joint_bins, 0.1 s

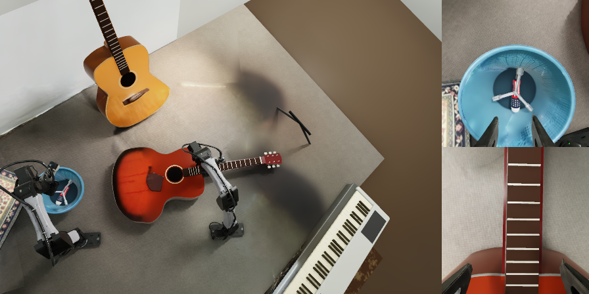R joints 28 121 115 -93 22 111, 358 -280 152, 4 -38 -92, -99 -15 1, 92. L joints 27 82 82 -78 15 47, 269 490 211, 31 -13 -94, -36 -93 1, 34. Camera 7 0 1664, 29 -22 -93, -6 -98 21

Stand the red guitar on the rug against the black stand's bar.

128 128 126 129 130 129 255 128 128 128 128 128 128 98
